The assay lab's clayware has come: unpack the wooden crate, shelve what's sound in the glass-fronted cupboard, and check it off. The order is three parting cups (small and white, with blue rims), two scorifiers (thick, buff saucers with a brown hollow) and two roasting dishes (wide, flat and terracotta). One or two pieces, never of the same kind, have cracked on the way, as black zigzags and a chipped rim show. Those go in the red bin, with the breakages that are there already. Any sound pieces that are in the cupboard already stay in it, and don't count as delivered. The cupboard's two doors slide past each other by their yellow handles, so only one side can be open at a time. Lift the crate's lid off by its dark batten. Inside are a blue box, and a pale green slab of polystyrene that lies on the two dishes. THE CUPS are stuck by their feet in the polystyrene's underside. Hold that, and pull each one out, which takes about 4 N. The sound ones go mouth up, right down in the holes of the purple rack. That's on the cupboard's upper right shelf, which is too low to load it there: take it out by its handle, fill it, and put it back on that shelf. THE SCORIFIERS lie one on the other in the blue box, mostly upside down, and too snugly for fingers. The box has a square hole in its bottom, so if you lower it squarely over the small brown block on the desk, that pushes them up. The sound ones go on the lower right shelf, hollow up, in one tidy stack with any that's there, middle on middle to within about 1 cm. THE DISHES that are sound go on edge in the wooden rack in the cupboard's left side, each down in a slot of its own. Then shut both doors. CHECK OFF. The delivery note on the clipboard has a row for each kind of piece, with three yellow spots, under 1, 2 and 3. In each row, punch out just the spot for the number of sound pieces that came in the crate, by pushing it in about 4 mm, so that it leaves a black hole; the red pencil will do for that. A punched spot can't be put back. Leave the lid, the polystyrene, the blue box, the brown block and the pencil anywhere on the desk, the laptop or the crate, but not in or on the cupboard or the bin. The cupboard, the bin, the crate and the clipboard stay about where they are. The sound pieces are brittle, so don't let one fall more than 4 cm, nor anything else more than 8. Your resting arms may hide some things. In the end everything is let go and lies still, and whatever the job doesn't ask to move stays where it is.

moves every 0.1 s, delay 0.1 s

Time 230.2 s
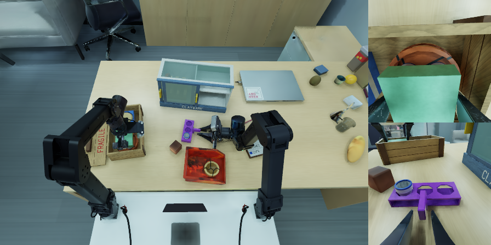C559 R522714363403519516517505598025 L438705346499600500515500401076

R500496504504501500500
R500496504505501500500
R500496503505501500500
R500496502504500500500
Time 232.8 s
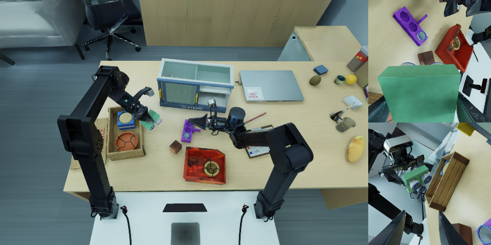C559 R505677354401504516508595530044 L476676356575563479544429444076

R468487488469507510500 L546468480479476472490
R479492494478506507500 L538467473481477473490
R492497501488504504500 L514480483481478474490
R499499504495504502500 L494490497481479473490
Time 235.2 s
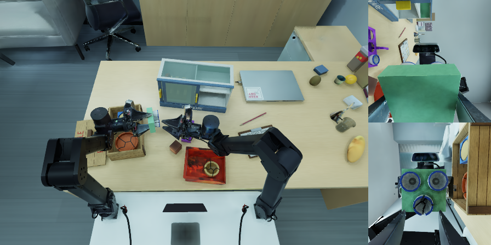C559 R480672349403501522500600499044 L474672353598500518500400501076

R489500504
R495500503500500499473
R498500502500500499473
R499501501500500499484
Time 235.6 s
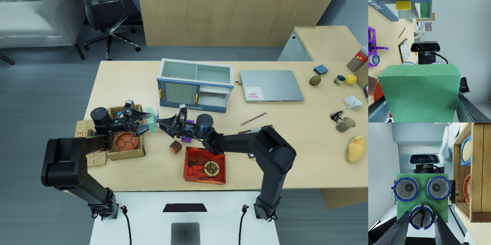C559 R478672350403501523501600499029 L474672353598500518500400501076

R499501501500500499488
R499501501500500500488
R499501500500500500488
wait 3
R502500500
R504501501
R513501501500499499490
R521500501
R534501493505496493490
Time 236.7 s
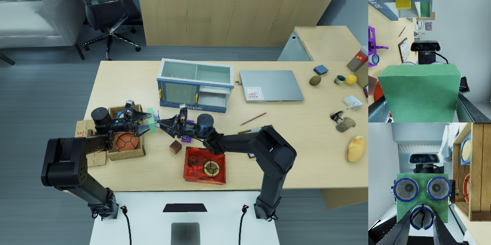C559 R480672349402501521501600499029 L475672352599500517500400501076

R542501484509493488490 L498500502
R547500467517485479490
R549506457522480472490
R545519456525477466490
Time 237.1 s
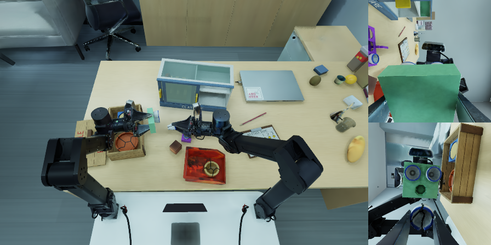C559 R498672342403520512523596519029 L474672352599500517500400501076

R539530460526476464490
R535537465527475463490
R533539469528474462490
R531538471529474462490
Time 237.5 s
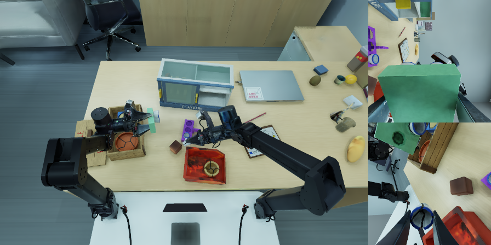C559 R511683331420560500549565558029 L474672352598500518500400501076

R531535473529474462490
R530532477527476465490
R528529481525479467490
R522522486518485476490
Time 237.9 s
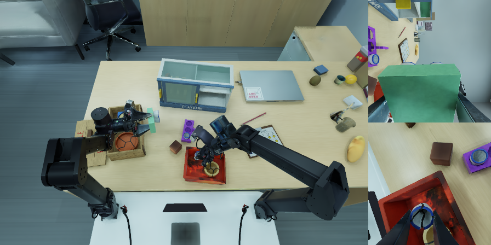C559 R522695322453588507543516589029 L474672352598500518500400501076

R516515491512490483490
R509507496506495492490
R504503497502498497490
R502501498
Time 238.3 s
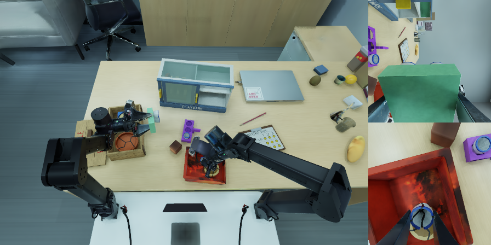C559 R526699320465593514536499593029 L474672352598500518500400501076

R501501498
R501501498
R501500498
hold
hold
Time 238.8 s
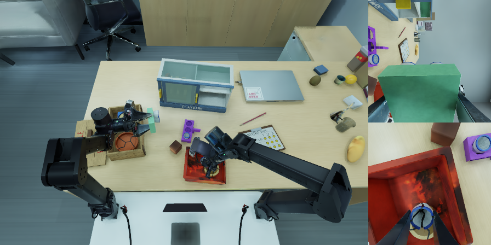C559 R526699320465593514536499593029 L474672352598500518500400501076

hold
hold
hold
hold
hold
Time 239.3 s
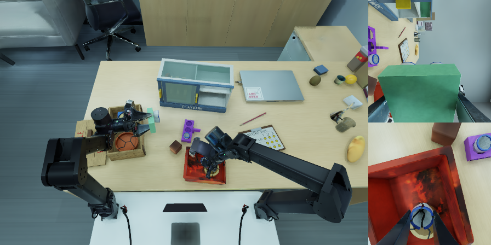C559 R526699320465593514535500593029 L474672352598500518500400501076

R498504501 L500500500505500501490
R495507502 L500500500510500501490
R491516504 L500500500522500503490
R489523506 L500500500532500504490
R492526505 L500501500541500506490
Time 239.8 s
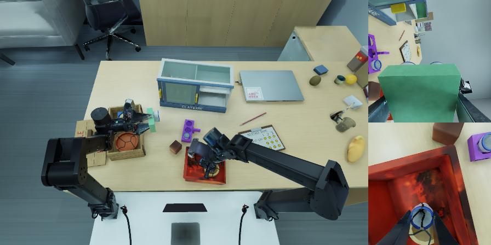C559 R524705320466593512535501594029 L474672352598500518504402480076

R494524505 L500500500546500507490
R496516504 L500500500545500506490
R496509503 L500500501543500506490
R497503503501500501514 L500500500532500504490
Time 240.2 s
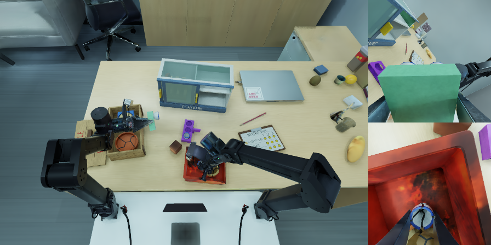C559 R523711321465593513536500593029 L474672352598500518512427433076

R498502502501500501510 L500501500522500503490
R499501502501500500507 L500500500512500502490
L500501500505500501490
hold
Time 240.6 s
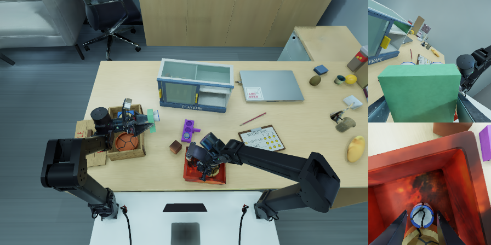C559 R523712321465593513536500593039 L474672352598500518514441421076

R499500502
hold
hold
R499494501
R499489501
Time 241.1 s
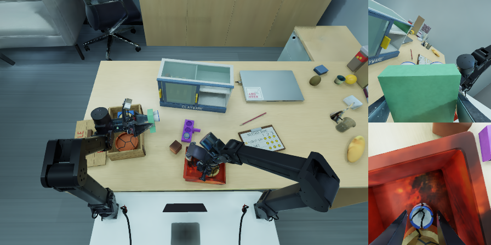C559 R523712321465593514536500593039 L474672352598500518515441420076

R501478499498501502500
R502469498497502503500
R501464497491506510505
R502465497486510516505
